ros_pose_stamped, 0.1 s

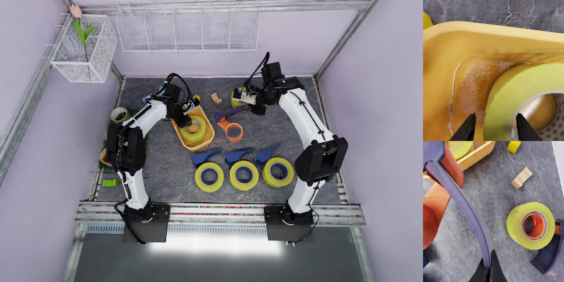R 436 -130 169, 25 43 -87, 96 -19 18, 3. L 439 152 43, 20 -31 -93, -82 -58 2, 46. Camera 0 0 851, 38 3 -93, 2 -100 -3
right_pose: {position: {x: 0.4357, y: -0.1299, z: 0.1693}, orientation: {x: -0.734, y: -0.629, z: -0.240, w: 0.085}}
right_gripper: {position: 0.0030}
left_pose: {position: {x: 0.4389, y: 0.1522, z: 0.0432}, orientation: {x: 0.873, y: -0.450, z: 0.161, w: 0.093}}
left_gripper: {position: 0.0462}

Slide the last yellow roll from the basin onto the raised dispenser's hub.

right_pose: {position: {x: 0.4356, y: -0.1299, z: 0.1694}, orientation: {x: -0.734, y: -0.629, z: -0.241, w: 0.085}}
right_gripper: {position: 0.0000}
left_pose: {position: {x: 0.4391, y: 0.1518, z: 0.0444}, orientation: {x: 0.876, y: -0.445, z: 0.162, w: 0.093}}
left_gripper: {position: 0.0032}
